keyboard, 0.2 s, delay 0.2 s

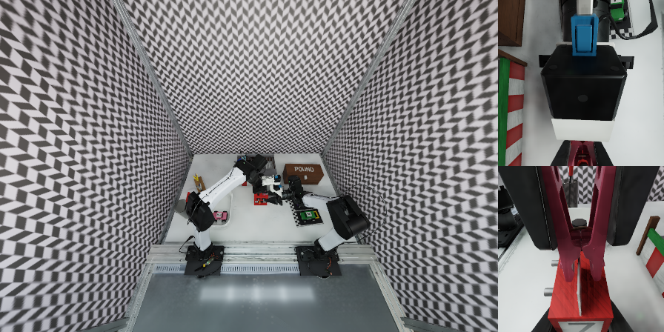R 96 762 381, -96 27 1, 1 1 100, 34. L 84 680 383, 50 87 0, 0 0 -100, 18. Camera 896, -1 77 63, 100 1 0

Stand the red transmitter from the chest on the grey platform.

R> x34 L> r1 x6
